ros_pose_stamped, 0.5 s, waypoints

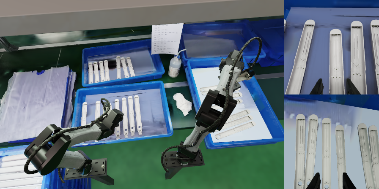R 288 -540 211, 4 -49 -87, -99 -11 1, 34. L 263 130 60, 70 12 -70, 12 -99 -6, 36. Camera -170 -40 939, 54 -4 -84, -10 -100 -2
right_pose: {position: {x: 0.2879, y: -0.5398, z: 0.2108}, orientation: {x: 0.723, y: -0.643, z: 0.184, w: 0.172}}
right_gripper: {position: 0.0344}
left_pose: {position: {x: 0.2626, y: 0.1305, z: 0.0603}, orientation: {x: -0.921, y: -0.042, z: -0.383, w: 0.049}}
left_gripper: {position: 0.0356}

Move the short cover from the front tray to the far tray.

right_pose: {position: {x: 0.2882, y: -0.5398, z: 0.2100}, orientation: {x: 0.728, y: -0.638, z: 0.185, w: 0.170}}
right_gripper: {position: 0.0347}
left_pose: {position: {x: 0.2666, y: 0.1272, z: 0.0582}, orientation: {x: -0.919, y: -0.040, z: -0.390, w: 0.026}}
left_gripper: {position: 0.0349}
